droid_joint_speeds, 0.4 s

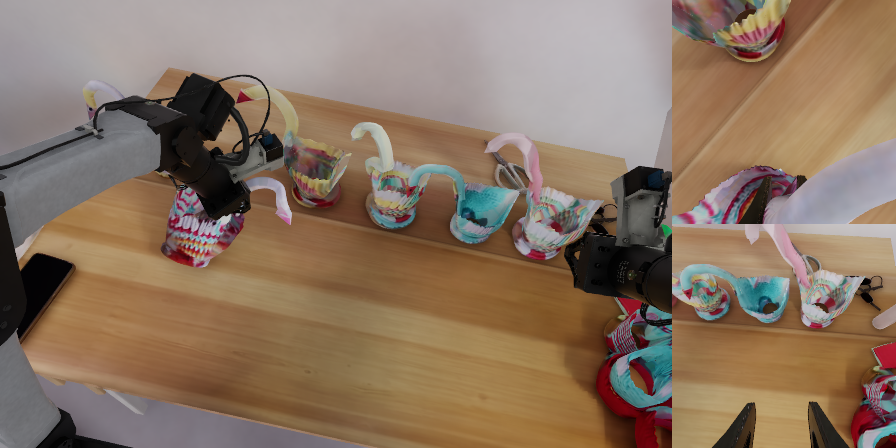R joints -5 73 74 -50 -6 -7, 349 -318 261, 66 6 -75, 9 -100 0, 39. L joints -13 105 84 -47 14 33, 407 177 129, 30 -31 -90, -74 -67 -2, 19. Camera -3 -1 715, 57 2 -82, 18 -98 10

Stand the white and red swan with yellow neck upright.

[0.00, 0.00, 0.00, 0.00, 0.00, 0.00, 0.57, 0.12, -0.70, -0.96, 0.77, 0.31, 0.31, 0.81]
